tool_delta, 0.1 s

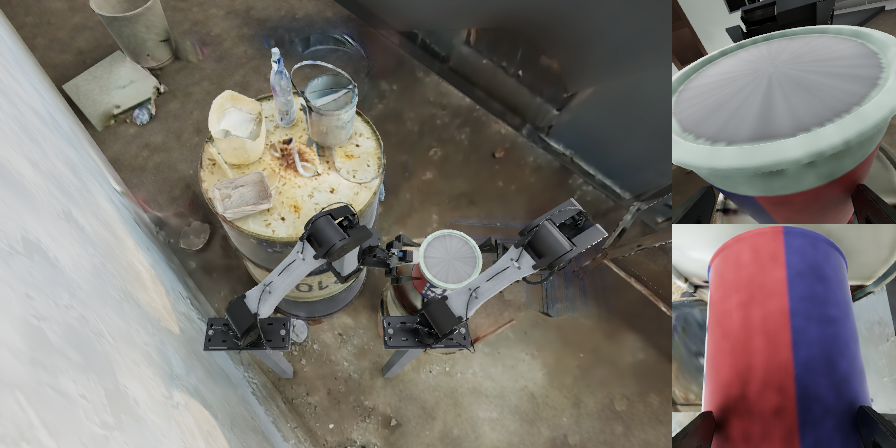R 385 1015 389, -74 66 14, -16 3 -99, 92. L 228 1032 409, 98 21 -3, -8 25 -96, 92. Camera 1842, -1 89 46, 100 1 0

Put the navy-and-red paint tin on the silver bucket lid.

R481494524500482509500 L529495511498510506500
